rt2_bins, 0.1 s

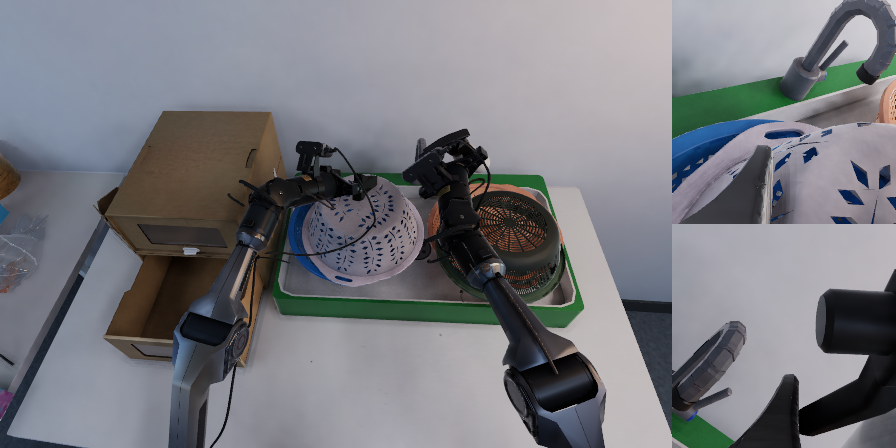R 614 -135 321, 99 -2 -12, 7 -68 73, 67. L 600 56 254, 65 -63 -43, -51 -78 37, 99. Camera -6 -2 889, 60 11 -79, 9 -99 -6

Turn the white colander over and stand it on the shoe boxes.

0 128 128 128 128 128 128 85 127 127 128 128 128 127 1
